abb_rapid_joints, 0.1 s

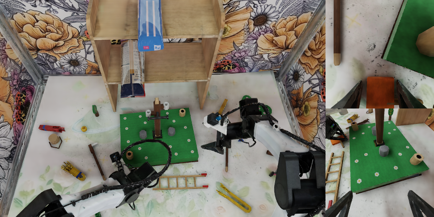R joints 1 111 73 -37 -55 -71, 388 -161 97, 15 82 -56, 98 -18 1, 93. L joints -48 95 47 -32 -28 -72, 250 140 15, 45 20 -87, 43 -90 1, 56. Camera -8 14 926, 53 -2 -85, -2 -100 1
T_ROB_R: MoveAbsJ [1.3,111.1,73.3,-36.6,-54.9,-71.1], vmax, fine, tool0;
T_ROB_R: g_MoveTo 93.4;
T_ROB_L: MoveAbsJ [-48.3,95.4,47.0,-32.0,-28.1,-71.8], vmax, fine, tool0;
T_ROB_L: g_MoveTo 55.8;

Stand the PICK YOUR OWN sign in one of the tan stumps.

T_ROB_R: g_MoveTo 93.2;
T_ROB_L: MoveAbsJ [-48.2,95.3,46.7,-31.6,-28.1,-71.3], vmax, fine, tool0;
T_ROB_L: g_MoveTo 47.0;
